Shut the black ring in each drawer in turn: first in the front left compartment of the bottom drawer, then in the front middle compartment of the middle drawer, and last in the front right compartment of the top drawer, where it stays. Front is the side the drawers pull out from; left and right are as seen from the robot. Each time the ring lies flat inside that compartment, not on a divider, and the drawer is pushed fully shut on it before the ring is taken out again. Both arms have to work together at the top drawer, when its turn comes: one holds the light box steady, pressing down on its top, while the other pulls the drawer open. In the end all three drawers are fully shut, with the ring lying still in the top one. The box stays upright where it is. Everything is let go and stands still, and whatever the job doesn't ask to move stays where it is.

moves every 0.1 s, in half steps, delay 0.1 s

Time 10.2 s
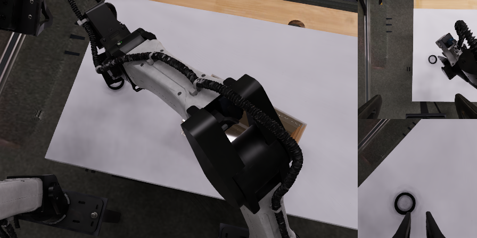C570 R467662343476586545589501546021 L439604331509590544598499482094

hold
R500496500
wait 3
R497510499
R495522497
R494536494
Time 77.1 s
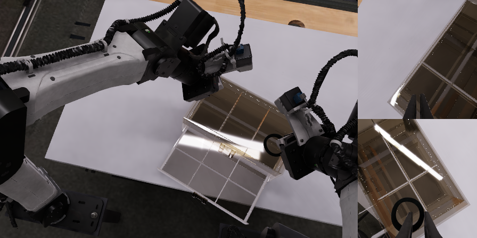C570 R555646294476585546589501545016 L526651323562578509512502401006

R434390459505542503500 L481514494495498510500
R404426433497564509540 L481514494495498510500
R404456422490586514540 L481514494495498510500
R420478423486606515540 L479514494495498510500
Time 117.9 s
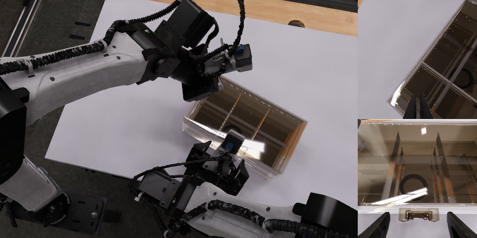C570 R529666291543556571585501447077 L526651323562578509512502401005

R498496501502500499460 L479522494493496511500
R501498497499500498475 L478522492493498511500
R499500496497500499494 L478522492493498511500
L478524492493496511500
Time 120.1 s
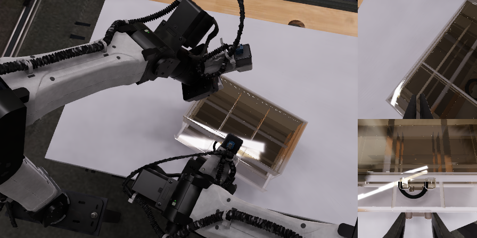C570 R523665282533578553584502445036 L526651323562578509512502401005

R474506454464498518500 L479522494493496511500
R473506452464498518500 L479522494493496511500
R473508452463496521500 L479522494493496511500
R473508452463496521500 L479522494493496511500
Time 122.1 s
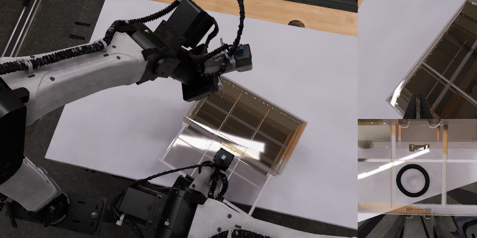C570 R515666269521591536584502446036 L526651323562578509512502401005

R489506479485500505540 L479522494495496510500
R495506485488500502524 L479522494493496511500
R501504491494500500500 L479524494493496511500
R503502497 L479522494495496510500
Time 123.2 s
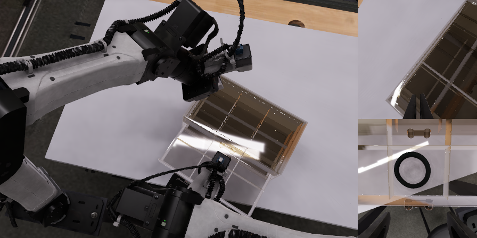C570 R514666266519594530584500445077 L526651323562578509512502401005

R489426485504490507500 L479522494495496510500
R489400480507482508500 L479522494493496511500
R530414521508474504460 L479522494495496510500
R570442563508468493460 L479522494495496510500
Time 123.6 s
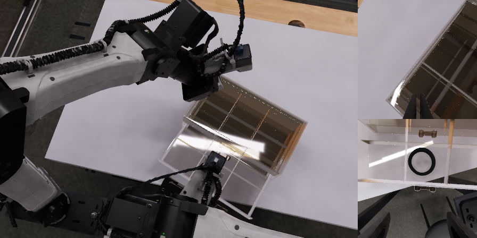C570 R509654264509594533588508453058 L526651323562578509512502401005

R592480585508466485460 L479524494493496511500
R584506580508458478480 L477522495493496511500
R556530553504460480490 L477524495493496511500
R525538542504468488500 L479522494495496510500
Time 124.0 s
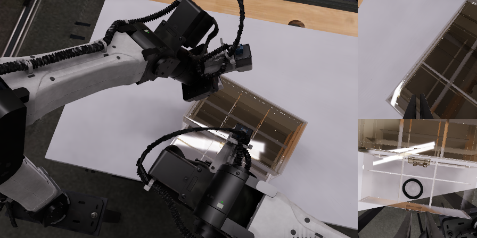C570 R524652275514593533592500460019 L526651323562578509512502401005

R499528530505476496500 L479522494495496510500
R489514525508484504500 L479522494493496511500
R485506520508490506500 L479522494493496511500
R488508515508494506500 L479522494495496510500
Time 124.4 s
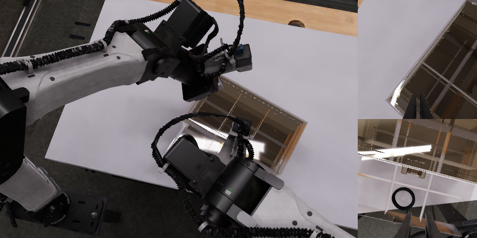C570 R525655277514593533595497468019 L526651323562578509512502401005

R490508514508496504500 L479522494495496510500
R491508511508496504500 L479522494495496510500
R491504511506498504500 L479524494493496511500
R493500511506498504500 L477522495493496511500
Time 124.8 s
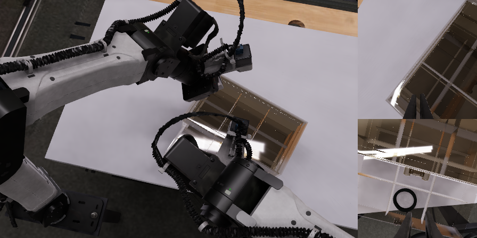C570 R525656278513593534595498470019 L526651323562578509512502401005

R496498508 L477522495495496510500
R499498504 L479522494493496511500
L479522494495496510500
R503498501 L479522494495496510500
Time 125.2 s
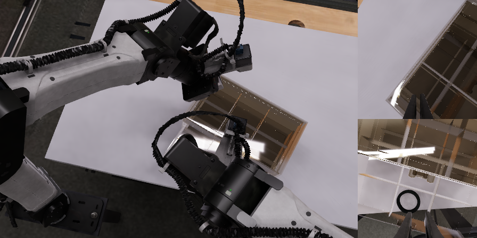C570 R524656279511593536596500471019 L526651323562578509512502401005

L479522494493496511500
L479522494493496511500
R497512499500504500500 L479524494493496511500
R493526498499506498500 L479522494495496510500
R493536498 L479522494495496510500
R494538500 L479522494493496511500
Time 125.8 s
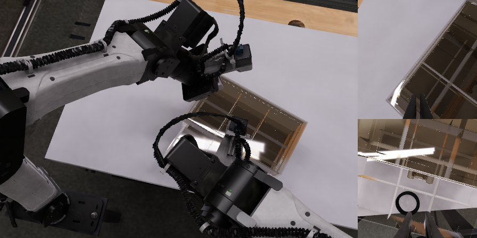C570 R524658279513592536595499469019 L526651323562578509512502401005

R492536501 L477524495493496511500
R490534501 L479522494495496510500
R490532501 L479522494495496510500
R490530501 L479522494495496510500
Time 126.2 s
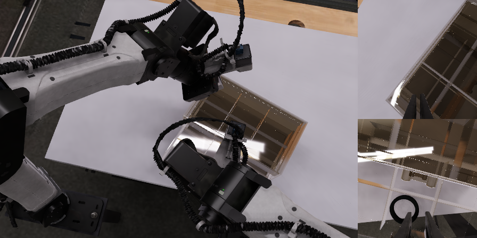C570 R525664279513592536595499468019 L526651323562578509512502401005

R490524501 L477522495493496511500
R490520501 L479522494493496511500
R492514501 L479522494495496510500
R493510498 L479522494495496510500
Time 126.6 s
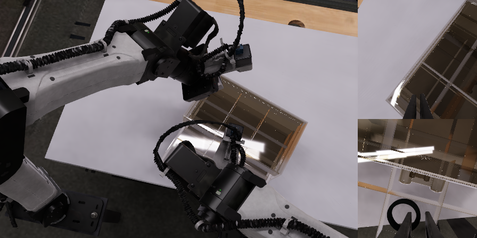C570 R524666279513592536595500468019 L526651323562578509512502401005

R495508497 L479522494495496510500
R497506497 L477522495493496511500
R496506495 L479522494493496511500
R498506494 L479522494493496511500
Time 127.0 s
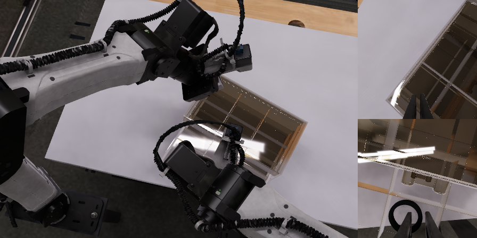C570 R524667280512592537595500468019 L526651323562578509512502401005

R499506496 L479522494495496510500
L479522494495496510500
L479522494493496511500
L479522494493496511500
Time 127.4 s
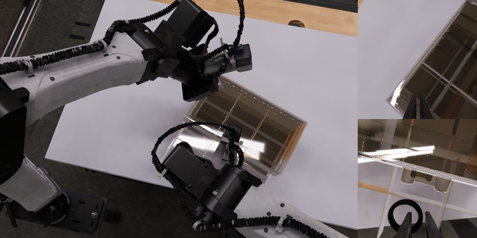C570 R524667279513592536594500467019 L526651323562578509512502401005

L477522495495496510500
L479522494495496510500
R500504500 L479522494493496511500
R500510500 L479522494493496511500
R500508500 L477522495495496510500
R498504501 L479522494495496510500
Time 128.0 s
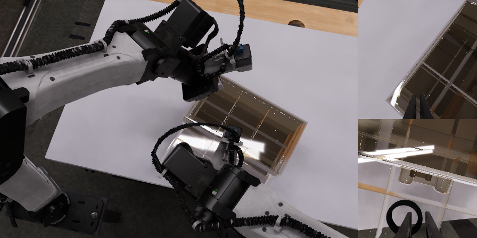C570 R524668279513592536594499467019 L526651323562578509512502401005

R497504499501498502481 L479522494493496511500
R497504499499498503481 L479522494493496511500
R501504497498500501493 L479522494495496510500
R503504495497500499494 L479522494495496510500
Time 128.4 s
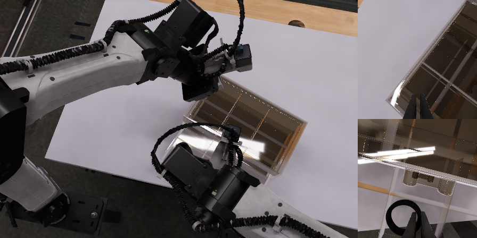C570 R523668280512592537595501467007 L526651323562578509512502401005

R503504495497500499494 L479524494493496511500
R503504495 L478524497493496511500
R503504495 L477522495493496511500
R503496495 L479522494495496510500
R501490496 L481522494495496510500
R501476497 L479522494495496510500
R501464497 L479522494493496511500
R499434498499500503494 L477522495493496511500
R494404502503500508494 L479522494495496510500
R512370511508500510494 L479522494495496510500
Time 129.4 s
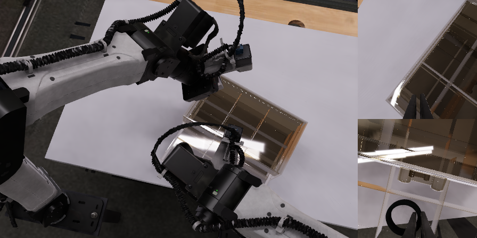C570 R523663280512592537595501467007 L526651323562578509512502401005

R537356511507500508494 L479522494493496511500
R589392519 L477522495493496511500
R622434525497494492494 L479522494495496510500
R630474524494488487494 L479522494495496510500
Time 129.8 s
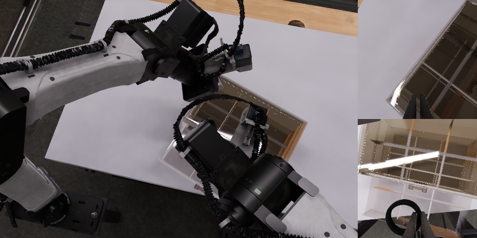C570 R534646285510590542591509459007 L526651323562578509512502401005

R609490525492476488494 L479522494493496511500
R575498521491470491494 L479522494493496511500
R550498523492468496494 L479522494493496511500
R525492530498470501494 L479522494495496510500
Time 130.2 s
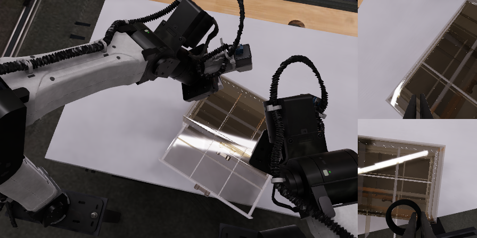C570 R552647286516593534591500458007 L526651323562578509512502401005

R515490533503474501494 L479522494495496510500
R504492530507480502494 L479522494493496511500
R497492528511484503494 L479522494493496511500
R494498525513488502494 L479522494495496510500
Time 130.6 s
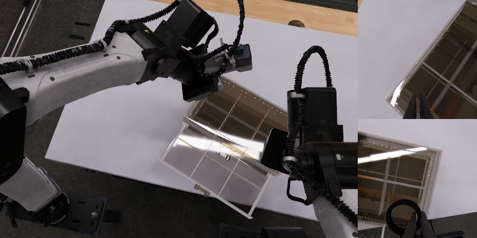C570 R555649288514594531594498465007 L526651323562578509512502401005

R495504523511492503494 L479524494493496511500
R495500523511494503494 L477522495493496511500
R496494525514496504494 L478522497495496510500
R497496522511496503494 L479522494493496511500
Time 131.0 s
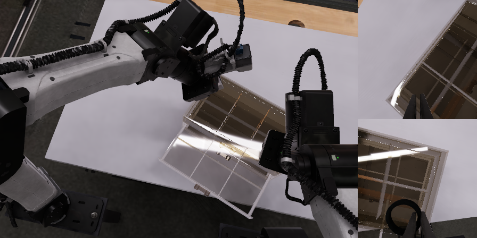C570 R555652288513594531594498466007 L526651323562578509512502401005

R496500518509496503494 L479522494493496511500
R496498514508496504494 L479522494495496510500
R495498510507496502494 L479522494495496510500
R496498508505496503494 L479522494493496511500
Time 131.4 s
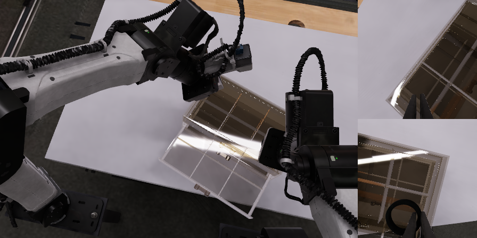C570 R555652289513593533594499466007 L526651323562578509512502401005

R496498508505496503494 L479522494493496511500
R496498508505496503494 L479522494495496510500
R496498508503496503494 L479522494495496510500
R496498508503496503494 L479522494493496511500
R496498508503496503494 L479522494493496511500
R496498508505496503514 L479522494495496510500
R496498508505496503510 L479522494493496511500
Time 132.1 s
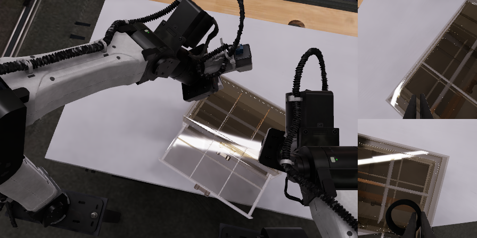C570 R555652289514593534594499466008 L526651323562578509512502401005

R496498508503496503507 L479522494493496511500
R494498508504496505500 L479522494493496511500
R494498508504496505500 L479522494495496510500
R494498508503496503500 L479522494495496510500
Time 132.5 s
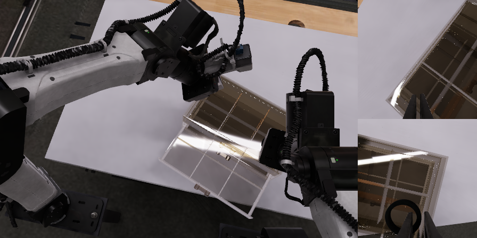C570 R555652289514593534594499466016 L526651323562578509512502401005

R494498508503496503500 L479522494493496511500
R494498508503496503500 L477522495493496511500
R494490508503496503500 L477522495493496511500
R494484508503496503500 L479522494493496511500
R494470508505496503500 L479522494493496511500
R494458508505496503500 L479522494495496510500
R492434507505496503500 L479522494495496510500
R492412509505496503500 L479522494493496511500
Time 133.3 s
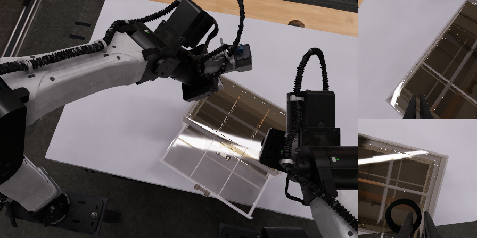C570 R555650289513593533594499466016 L526651323562578509512502401005

R469396489505500503500 L479524494493496511500
R444398466501506502500 L479522494495496510500
R416430437499512503540 L479522494495496510500
R412456420498524501540 L479522494493496511500
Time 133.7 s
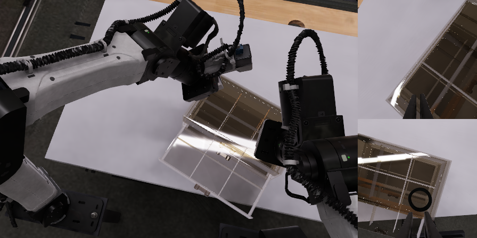C570 R544637288508593536596502473035 L526651323562578509512502401005

R418474411497536499540 L479522494493496511500
R425474415501546497523 L479522494493496511500
R427470425506552498513 L479522494495496510500
R425474432506552498500 L479522494495496510500
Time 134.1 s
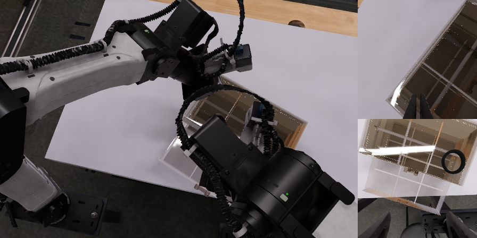C570 R525637273510594531596500471077 L526651323562578509512502401005

R427484438509552501500 L479522494493496511500
R426496442509550503500 L477522495493496511500
R461534471509546503500 L479522494495496510500
R489570497509542503500 L479522494493496511500
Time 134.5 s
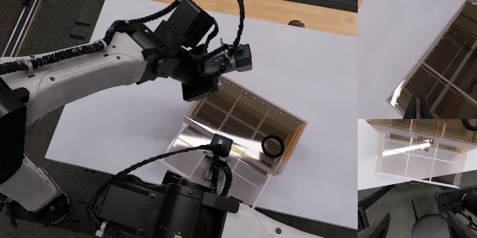C570 R511641262517594529591497458077 L526651323562578509512502401005

R508582516508532506500 L479522494493496511500
R505580522506522506500 L479522494495496510500
R491554524508512510500 L479522494495496510500
R487540523507506508500 L479524494493496511500
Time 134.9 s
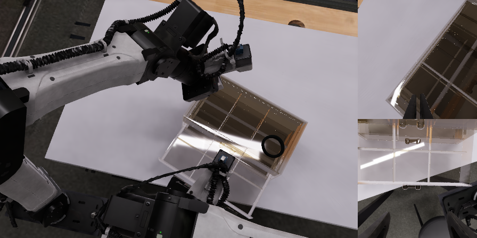C570 R515655263522594528584496446077 L526651323562578509512502401005

R487530519506504506500 L477524495493496511500
R491530516506502504500 L479522494495496510500
R493530511505500503500 L479522494495496510500
R493530511 L479524494493496511500
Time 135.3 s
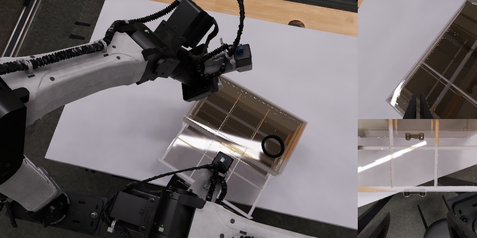C570 R514662264520594528583499445077 L526651323562578509512502401005

R493524511 L477522495493496511500
R493518511 L479522494495496510500
R499508515 L479522494495496510500
R503500520 L479522494493496511500
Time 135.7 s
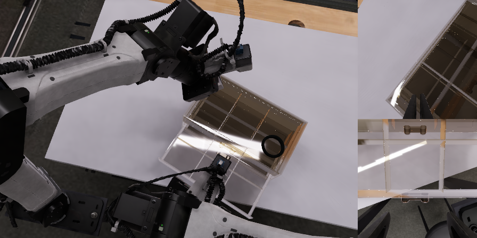C570 R513666265519594528583500445077 L526651323562578509512502401005

R508496525 L479522494493496511500
R511494526 L479522494495496510500
R509492520 L479522494495496510500
R505490515 L479522494493496511500
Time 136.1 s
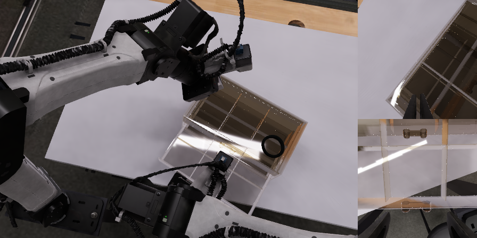C570 R515667267520594527582499443077 L526651323562578509512502401005

R499488511506496500500 L477522495493496511500
R501488510 L479522494495496510500
R501488510 L479522494495496510500
R501486510 L479522494493496511500
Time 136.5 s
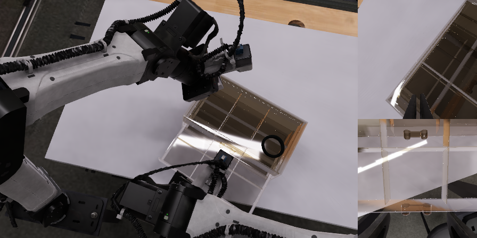C570 R515668267519594528583499444077 L526651323562578509512502401005

R501486510 L477522495493496511500
R503488508 L479522494495496510500
R502492506 L479522494493496511500
R503494503 L479522494493496511500
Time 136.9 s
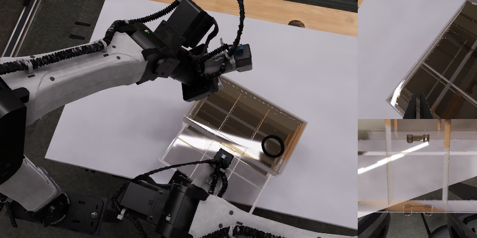C570 R515666268519593530584501445077 L526651323562578509512502401005

R503496501 L477522495495496510500
R500496500 L479522494495496510500
R499496498 L479522494493496511500
R499496498 L479522494493496511500
L479522494493496511500
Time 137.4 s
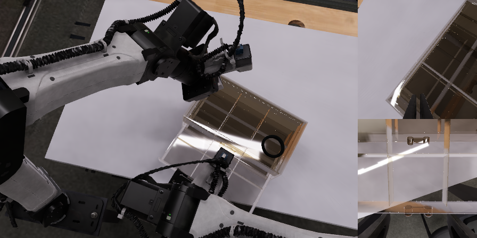C570 R515666268519593531584501445077 L526651323562578509512502401005

L479522494495496510500
L479522494495496510500
L479522494493496511500
L479524494493496511500
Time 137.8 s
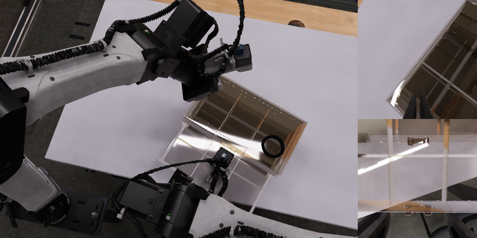C570 R515666268519593531583501445077 L526651323562578509512502401005

R501500502 L479522494495496510500
R503502503 L479522494495496510500
R504502507 L479522494493496511500
R506502511 L477522495493496511500
R509502514 L479522494495496510500
R509502516 L479522494495496510500
R511502520 L479522494493496511500
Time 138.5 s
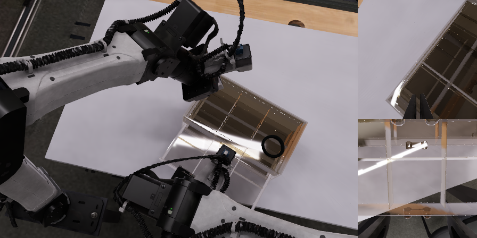C570 R516666270520593530583500444077 L526651323562578509512502401005

R511502520502498499500 L477522495493496511500
R511504521508496497500 L479522494495496510500
R509506522513496494500 L479522494495496510500
R513506525518498492500 L479524494493496511500
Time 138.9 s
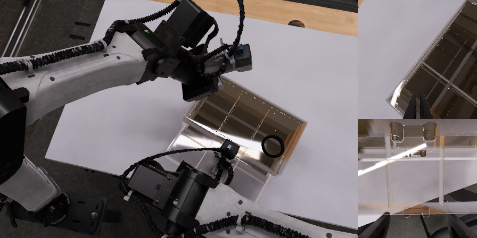C570 R518665273522593531583499444077 L526651323562578509512502401005

R514508529520498491500 L477522495493496511500
R516510528521498489500 L479522494493496511500
R516514528521498489500 L479522494495496510500
R518516528523500488500 L479522494493496511500
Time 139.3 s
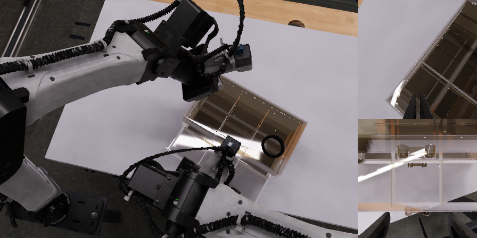C570 R520664276526589538583500445077 L526651323562578509512502401005

R518516528523500488500 L479522494493496511500
R516514528523500488500 L479522494495496510500
R516514528523500488500 L479522494495496510500
R515514527524502490500 L479522494493496511500
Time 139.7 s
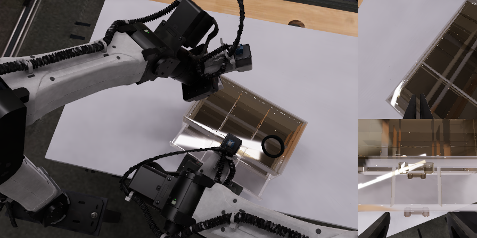C570 R522664279531583546584499445077 L526651323562578509512502401005

R515514527524502490500 L479524494493496511500
R515512527524502490500 L479522494495496510500
R515512527524502490500 L479522494495496510500
R515512527524500490500 L479522494493496511500
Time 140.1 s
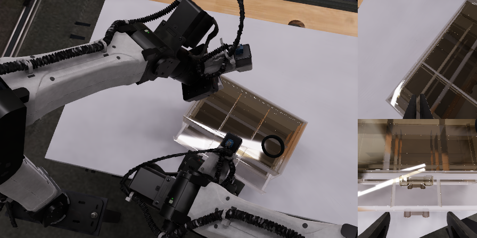C570 R524664283536577553584498445077 L526651323562578509512502401005

R515512527526500489500 L477524495493496511500
R517512526527502491500 L477524495493496511500
R518510528527502491500 L479522494493496511500
R518510528525502492500 L479522494495496510500
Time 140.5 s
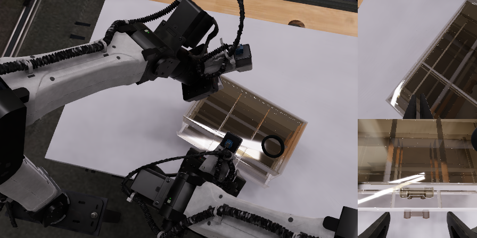C570 R526664286540569560584498446077 L526651323562578509512502401005

R516508528525500492500 L479522494493496511500
R515508525523500492500 L479522494493496511500
R513508521521500493500 L479522494495496510500
R512508517517502494500 L479522494495496510500
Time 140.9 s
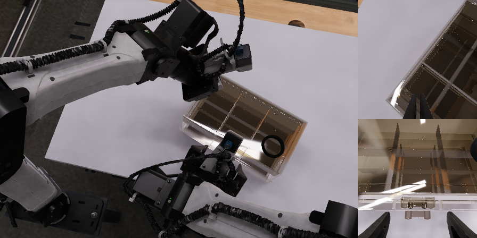C570 R527664289542562566584500446077 L526651323562578509512502401005

R511510513515502495500 L479522494493496511500
R511510509511502496500 L479522494493496511500
R511510507510502499500 L479522494493496511500
R513510508508502499500 L479522494495496510500
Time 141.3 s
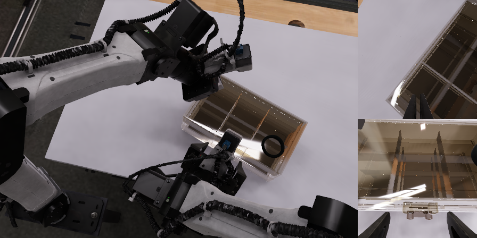C570 R527664290543559568584499447077 L526651323562578509512502401005

R514510510510502499500 L479522494493496511500
R516510511509502497500 L479522494495496510500
R515510512509500497500 L479522494493496511500
R514510510507500496500 L479522494493496511500
